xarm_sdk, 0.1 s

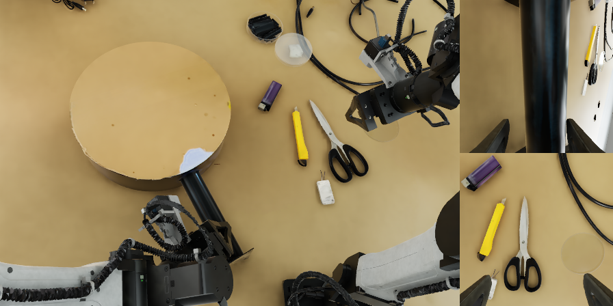R 342 -393 126, 30 15 -94, 41 -91 -1, 93. L 114 -85 44, 54 -51 -67, 30 -63 72, 59. Camera -8 -16 712, 39 -15 -91, -5 -99 14
right.set_servo_cartesian([341.5, -393.3, 125.7, -179.3, -19.7, 24.1])
right.set_gripper_position(843)
left.set_servo_cartesian([114.1, -84.9, 44.3, 133.0, -10.9, 37.0])
left.set_gripper_position(529)

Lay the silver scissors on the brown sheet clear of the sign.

right.set_servo_cartesian([341.6, -393.2, 126.0, -179.4, -19.7, 24.1])
right.set_gripper_position(847)
left.set_servo_cartesian([92.6, -73.8, 89.4, 132.9, -8.2, 36.1])
left.set_gripper_position(620)
